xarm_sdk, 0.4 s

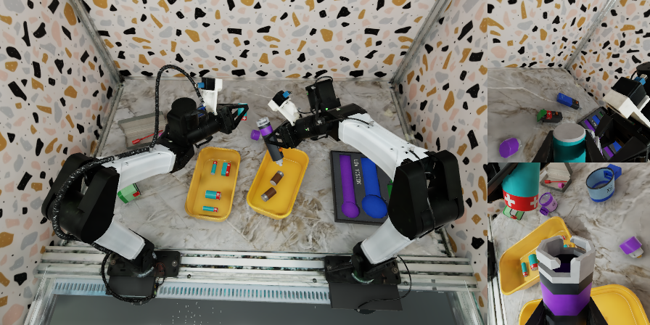R 332 -53 179, 15 77 -62, 77 -49 -41, 35. L 383 34 247, 62 -78 -10, -61 -56 55, 26. Camera -136 0 842, 50 3 -87, 3 -100 -2
right.set_servo_cartesian([331.9, -53.1, 178.8, -146.3, -41.6, 33.5])
right.set_gripper_position(313)
left.set_servo_cartesian([383.0, 34.1, 246.7, 100.2, -55.7, 30.2])
left.set_gripper_position(229)

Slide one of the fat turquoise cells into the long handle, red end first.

right.set_servo_cartesian([325.5, -40.6, 194.7, -140.3, -44.1, 31.7])
right.set_gripper_position(192)
left.set_servo_cartesian([400.6, 14.4, 279.5, 78.7, -42.9, 61.6])
left.set_gripper_position(107)
